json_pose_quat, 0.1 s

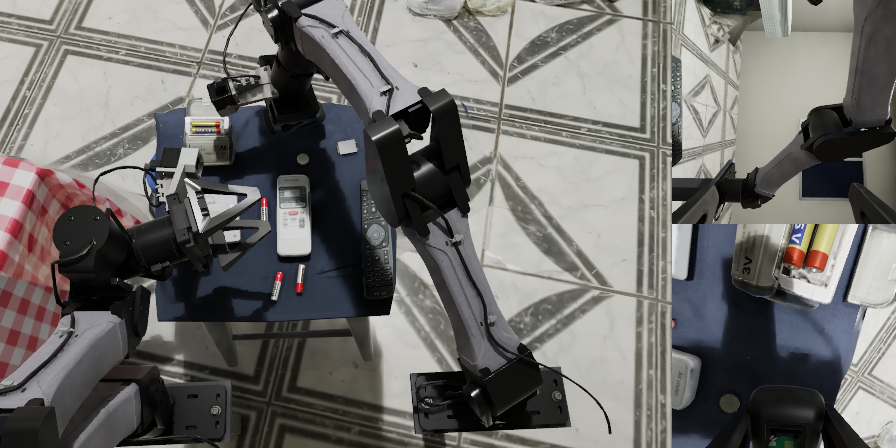R 431 54 49, -5 30 -95, 96 28 4, 48. L 216 67 185, 30 -96 -1, 2 -1 100, 92. Camera -43 -28 814, 36 0 -93, -4 -100 -1
{"right": {"position": [0.431, 0.054, 0.049], "rotation": [0.110, -0.592, -0.791, -0.108], "gripper": 0.048}, "left": {"position": [0.216, 0.067, 0.185], "rotation": [0.696, 0.702, 0.112, 0.100], "gripper": 0.092}}

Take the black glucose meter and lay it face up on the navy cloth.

{"right": {"position": [0.418, 0.044, 0.090], "rotation": [0.192, -0.645, -0.731, -0.115], "gripper": 0.026}}
